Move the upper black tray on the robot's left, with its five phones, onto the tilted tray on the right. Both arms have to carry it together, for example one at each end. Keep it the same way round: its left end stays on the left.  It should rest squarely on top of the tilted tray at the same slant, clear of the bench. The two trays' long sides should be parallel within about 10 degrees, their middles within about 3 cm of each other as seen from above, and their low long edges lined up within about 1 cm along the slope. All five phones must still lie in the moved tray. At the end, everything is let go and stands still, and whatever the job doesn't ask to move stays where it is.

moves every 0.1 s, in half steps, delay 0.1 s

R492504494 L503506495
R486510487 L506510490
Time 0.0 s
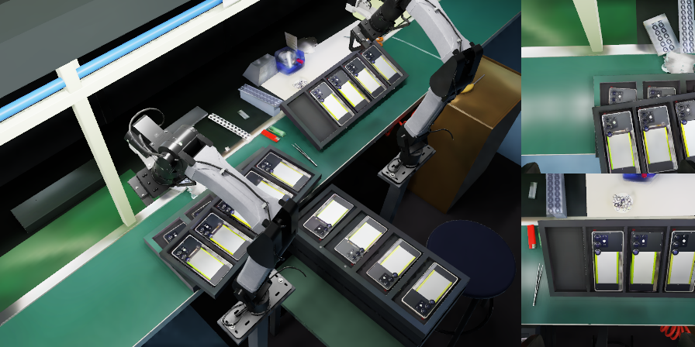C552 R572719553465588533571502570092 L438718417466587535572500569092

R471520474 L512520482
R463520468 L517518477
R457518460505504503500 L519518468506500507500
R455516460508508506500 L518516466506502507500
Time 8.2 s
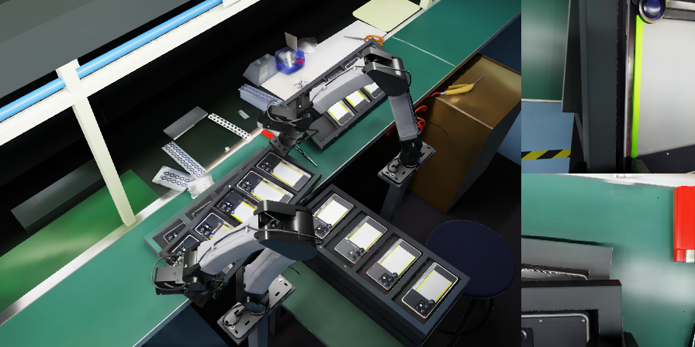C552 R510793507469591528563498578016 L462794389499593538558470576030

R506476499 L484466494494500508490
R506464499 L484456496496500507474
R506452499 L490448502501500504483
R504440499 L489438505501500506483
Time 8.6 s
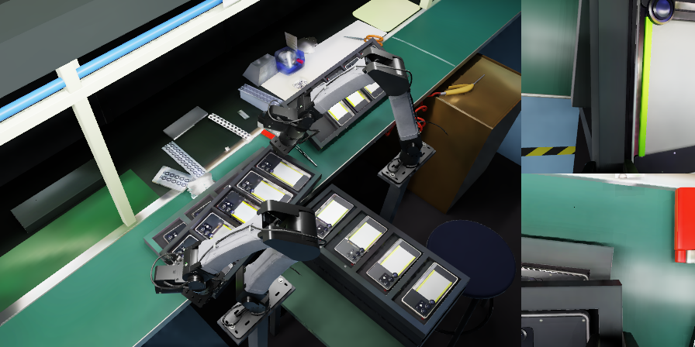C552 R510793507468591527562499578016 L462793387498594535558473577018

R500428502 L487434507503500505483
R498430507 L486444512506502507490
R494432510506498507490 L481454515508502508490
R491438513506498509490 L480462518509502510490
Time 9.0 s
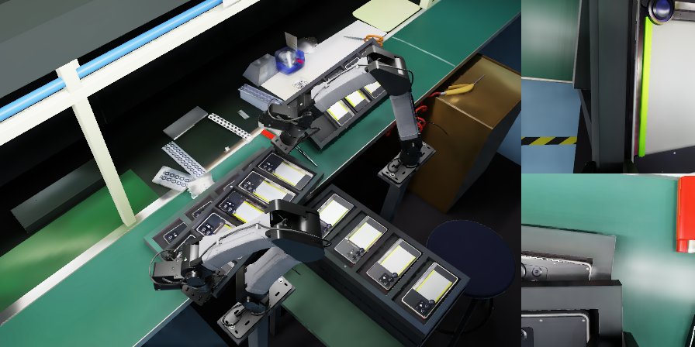C552 R511791506470592524562500578016 L463789386500595532557474578018

R491440513506498509490 L478464518509502512490
R487440514507498511490 L473464517509502512490
R487440514507498511490 L473464517510500514490
R486444512507498511490 L473468517510500514490
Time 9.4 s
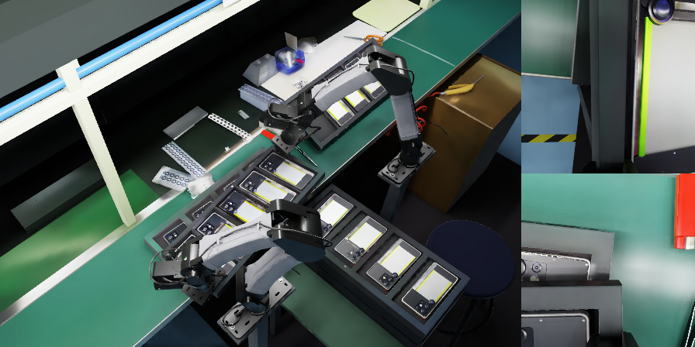C552 R512790506471593524562499578016 L463787386501595531557474578018

R488458509506498509490 L477480514509500512490
R491476504503498505490 L480490509506500509490
R496494499 L485498504501498506490
R497500497 L486500502
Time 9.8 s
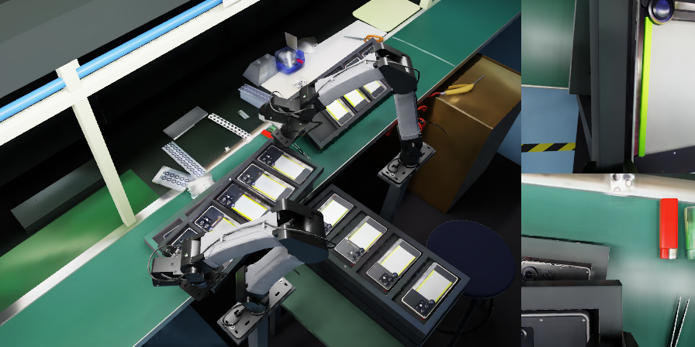C552 R511784507468591527563499578016 L462784388498594535558473577018

R497500497 L488500501
R497500497 L490500501
R497500497 L492500500
R497502497 L492500500
R497500497 L492500500
R497500497 L492500500
R497502497 L494500500
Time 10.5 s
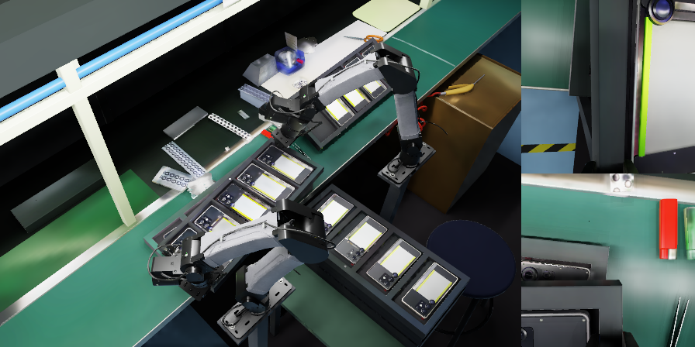C552 R511784507468591527563499578016 L461784388497594535559473576018

R497500497 L494500500
L496500499
L496500499
hold
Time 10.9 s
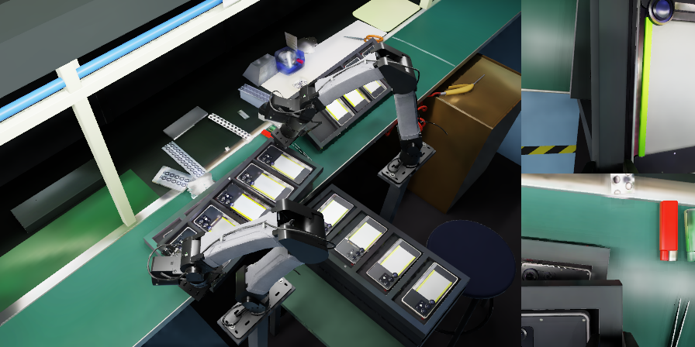C552 R510784508467591527563499578016 L461784388496593535559473576018

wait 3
R502496501 L499494502
R506488507 L500488508500500500490
R510476516500500500490 L501476520500502500490
R516464523500500500490 L505468528502502501490
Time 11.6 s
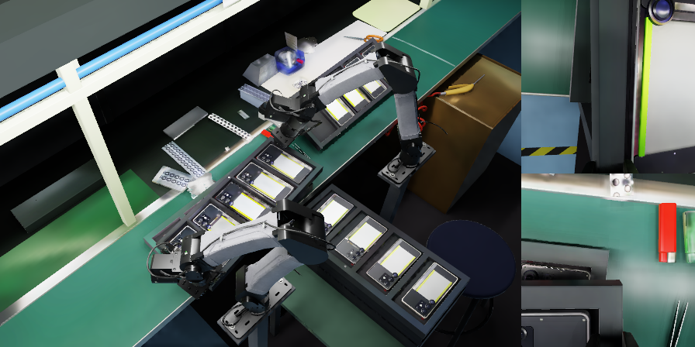C552 R510783508467590527563499578016 L460783389496593536559474576018

R525452535502502501490 L511460543502502501490
R532444543505502503490 L518456553505502503490
R538448552505504503490 L521462565505504503490
R544458557505504505490 L522470569505504505490
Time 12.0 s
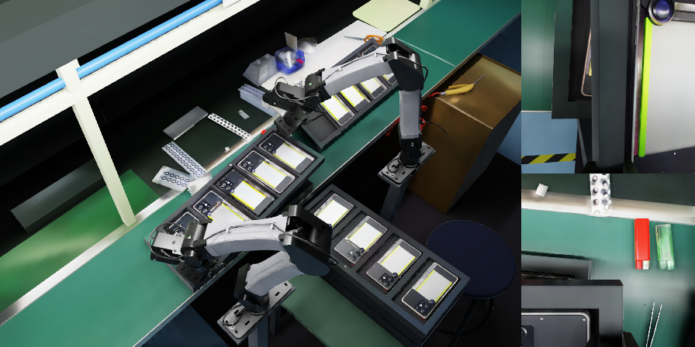C552 R513775515465589530564499577016 L460777397494592538562473574018

R546478558506504507490 L524488570505504505490
R546492558506504509490 L522500571504504507490
R540498560507502511490 L521506573507502511490
R531498564509502512490 L519512574507500513490
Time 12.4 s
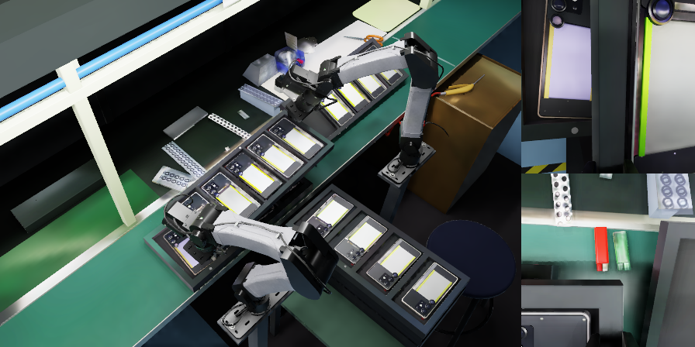C552 R522770525465587534568498574016 L464774410494591541566472570018

R530496567512500514490 L519516574510500514490
R528494567512500515490 L515516575510500516490
R526492570515500519490 L512514578513500519490
R527488572515500519490 L511512582513500519490
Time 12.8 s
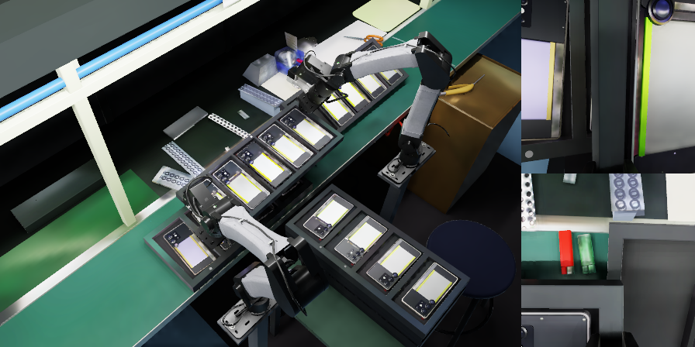C552 R531769535464586538570497572016 L470776422494590544568472568018

R525486574516500521490 L511512582514498521490
R523484575516498521490 L511510582514498523490
R521482575518498522490 L513508581517496525490
R519478576518498522490 L512506579517496525490
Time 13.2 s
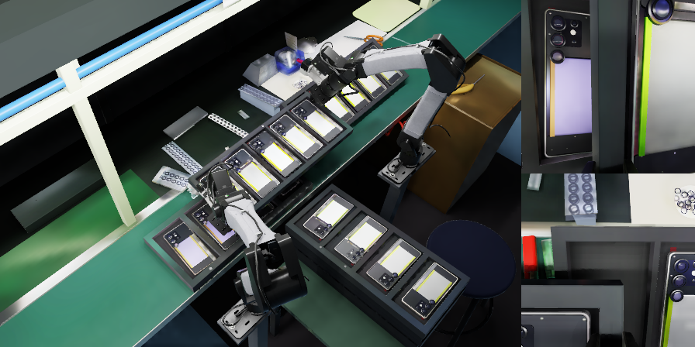C552 R541769545463583541571497570016 L477778434493588547571471565018

R519476576519496524490 L512504579517494527490
R518474578519496524490 L512500579517494527490
R518472580519496526490 L512496579518494528490
R517468580520496528490 L510490580518494530490
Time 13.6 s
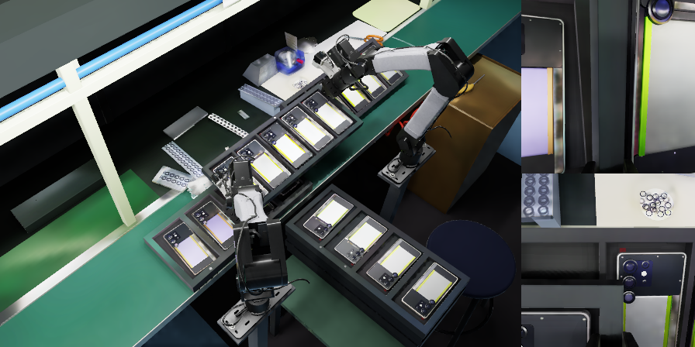C552 R552770555463581545572495569016 L485781444493586550572470563018

R515464583520494530490 L511482582519492532490
R515460583520494530490 L513480581519492532490
R515460583520494530490 L513478581519492532490
R517462580518494530490 L514478579519492532490
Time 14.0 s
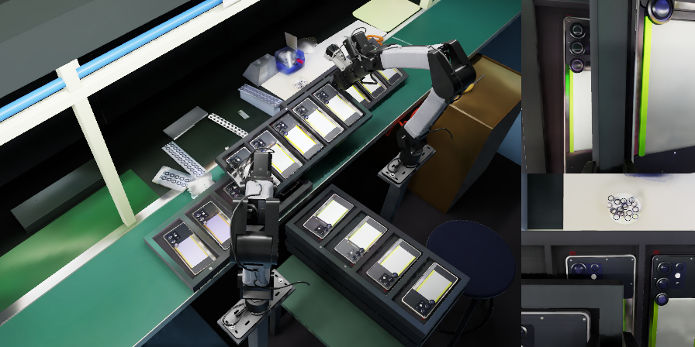C552 R561770565461579547573495569016 L494783455491585552573470562018

R517464580518494528490 L516478577517492533490
R514466579516492529490 L517480574516490531490
R513468581515492527490 L517480574516490529490
R511468584513492528490 L517476576516490529490
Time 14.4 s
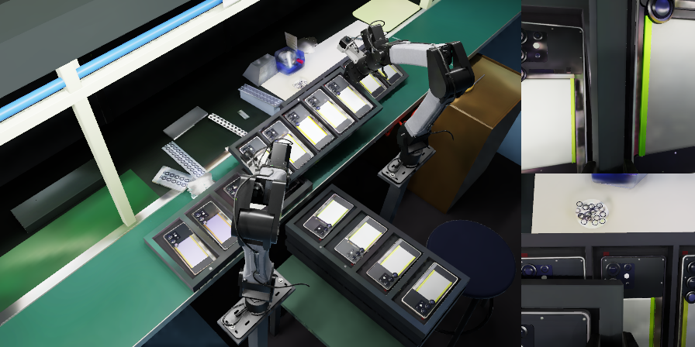C552 R572769574460577550573494568016 L504784465489584554574471560018

R510464588513492528490 L518472578518488528490
R509462591513490528490 L518470578518488528490
R512466588511490526490 L521470575515488527490
R516472585508492525490 L522472571513488526490
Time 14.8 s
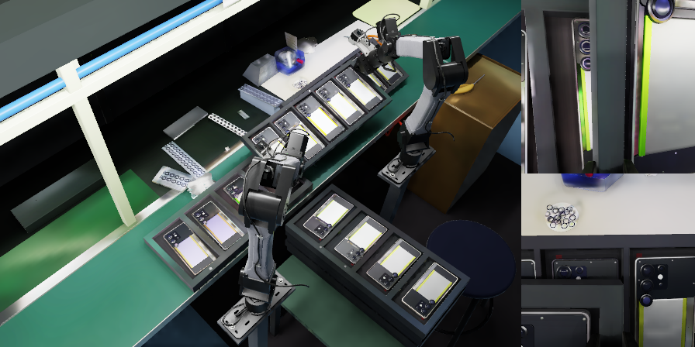C552 R582768584459575552574494567016 L513784476488582555575471560018

R519474582508492523490 L524472568512490524490
R520478577506492523490 L526474568512490524490
R522484577504492522490 L528476567512490524490
R524486578504492522490 L528478567512490524490
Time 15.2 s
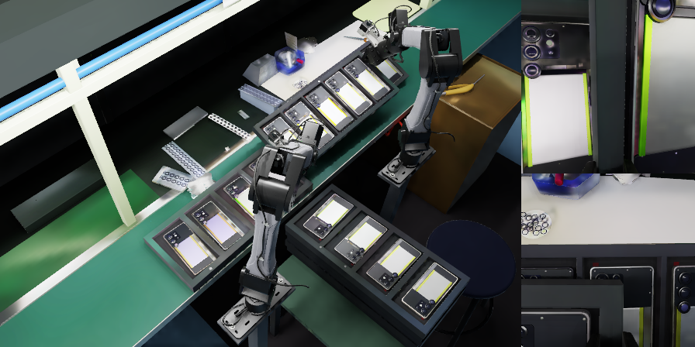C552 R590766595457573553573494568016 L522784486486582555575472560018

R524492576504492522490 L528480567512492524490
R525496574502494522490 L525480566512492524490
R525500574502494524490 L523482566510492524490
R524502576502494524490 L525484566511492526490
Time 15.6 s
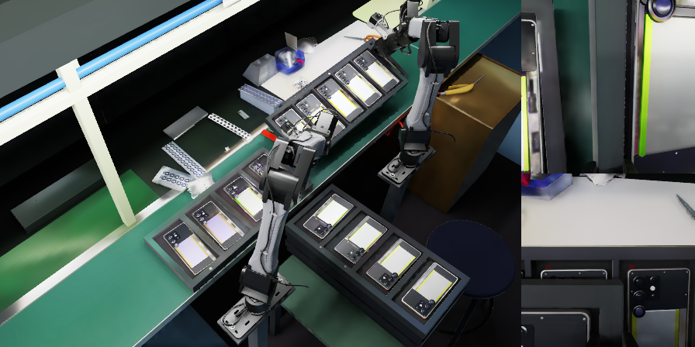C552 R600766605458573553573493568016 L532785496487582556574471560018

R524504576502494524490 L523486566511492526490
R518506572502494524490 L520486563511492526490
R503504553500494525490 L503484545511492526490
R497506546500494525490 L497482538511492526490
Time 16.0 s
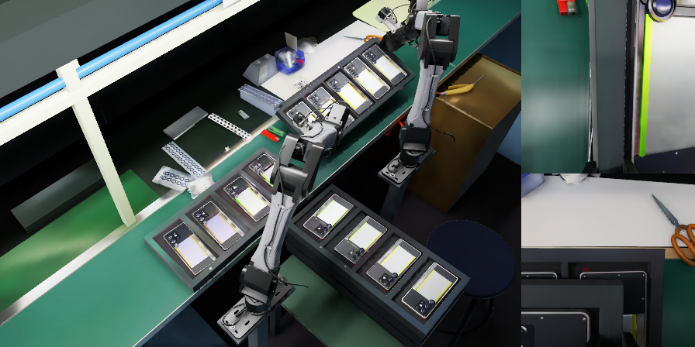C552 R609768615458573554573492568016 L541787507487582556574471560018

R497506544500494525490 L492482533511492526490
R495506545500494525490 L489482536511492526490
R492508539500494525490 L486484533511492526490
R490508534500494525490 L484482527511492526490
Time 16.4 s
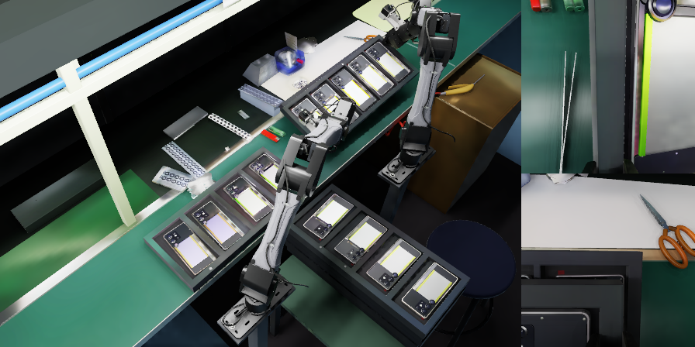C552 R612769621457573553572492569016 L546788511487582555574471561018

R487508530498496525490 L481480523511492526490
R484506527500494525490 L476480521511494528490
R482506525501496527490 L474480521511494528490
R484508525501496527490 L474480521511494528490
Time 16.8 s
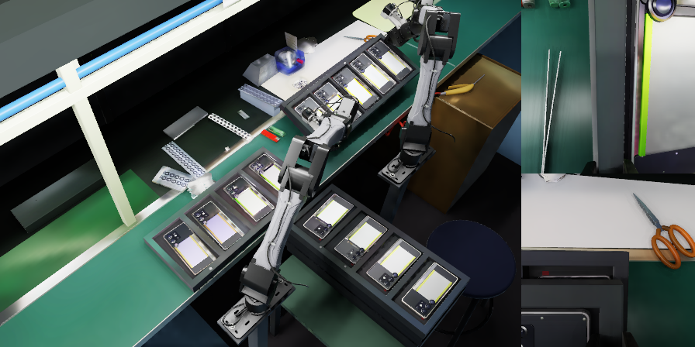C552 R614770623457573553572492569016 L548789514487582555574471561018

R484508525501496527490 L474478521511494528490
R481506523501496527490 L472478520513492528490
R479504522500496525490 L472476518513492528490
R476502521500496525490 L469476514513492528490
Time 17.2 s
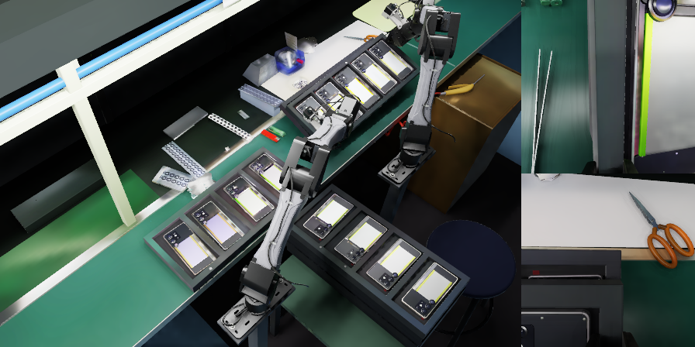C552 R616771625457573553572492569016 L550790516487583555574471561018

R476502519500496525490 L468476512513494528490
R475504517498496525490 L466476511513494528490
R475506515499496527490 L466476511513494528490
R475506515499496527490 L466476511513494528490
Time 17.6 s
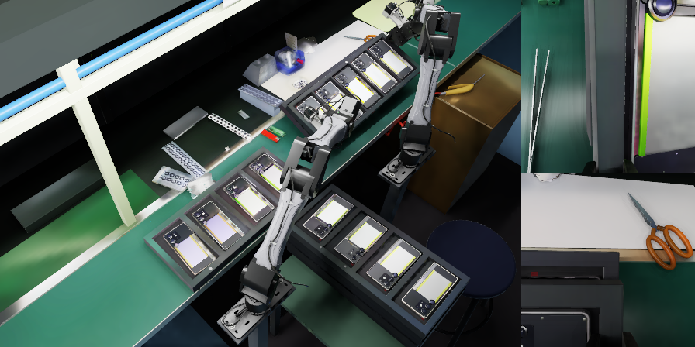C552 R616770625457573553572492569016 L550790516487583555573471561018

R479504514500498523490 L466476511511494528490
R482496511501498520490 L468476512513494526490
R486488510504500515490 L472476513512496524490
R492484508503500512490 L476478512512496522490
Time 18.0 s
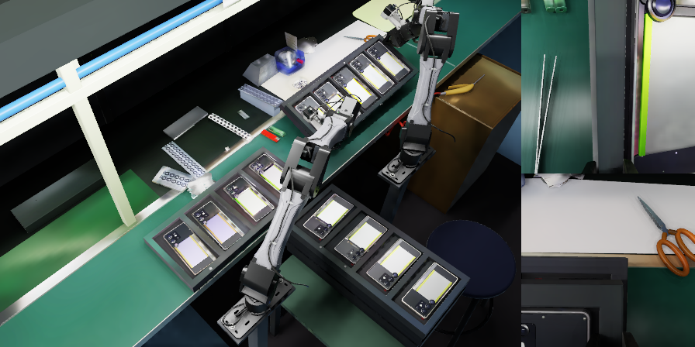C552 R613773626451571551571498571016 L548789516483582555574473562018

R495488505502502508490 L480480509509496518490
R499494502 L483484506508498514490
L486488503505498511490
R505506497 L490494501502498508490
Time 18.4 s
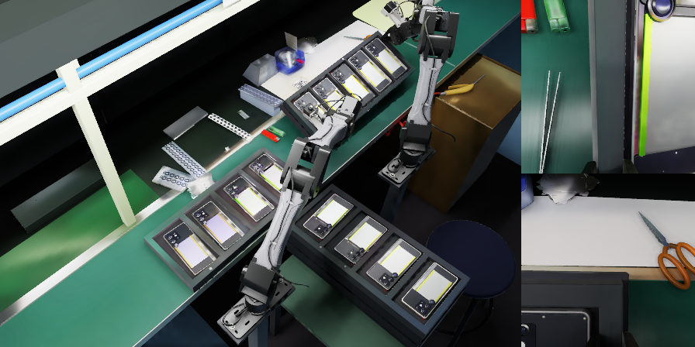C552 R612770628447567552570500571016 L547788517479578558575475561018

R507508496 L492496500501498506490
R507508496 L493496498
R505508497 L493498498
R505508497 L496498499
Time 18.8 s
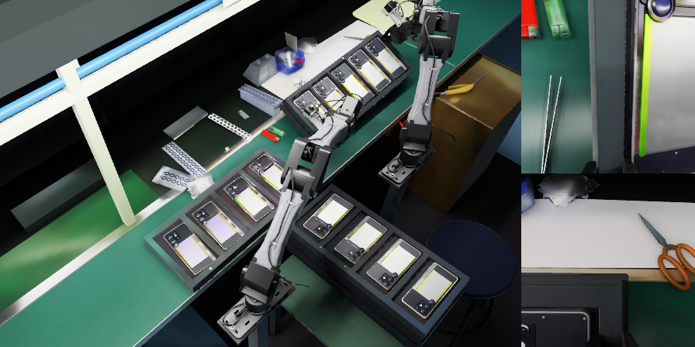C552 R612770628447566553570501571016 L546787518477577559575475561018

R505508497 L495500497
R505508497 L496500499
R505508497 L496500499
R505506497 L495500497
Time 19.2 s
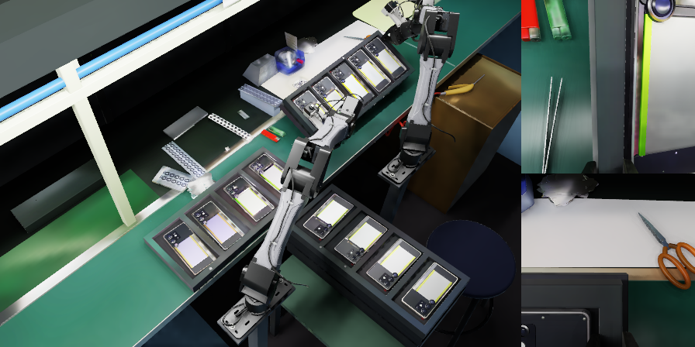C552 R612770628447567552571501571016 L546787518477577559575476561018

R503506497 L498500499
R503504497 L496500499
hold
hold
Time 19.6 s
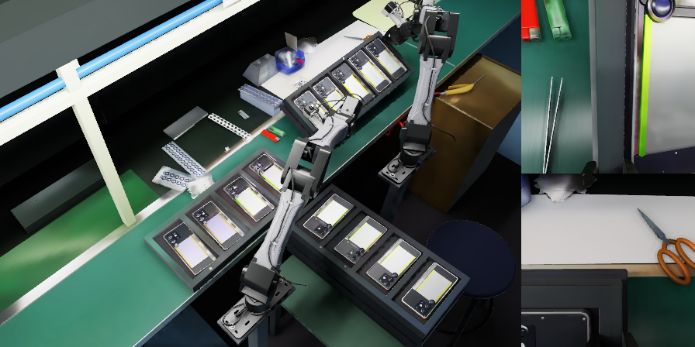C552 R612771627448568552572501570016 L546787518477577559576476561018

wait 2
R499502504 L497502503
R499504511 L498504509
R497510519 L498508517
R497514528 L498514523
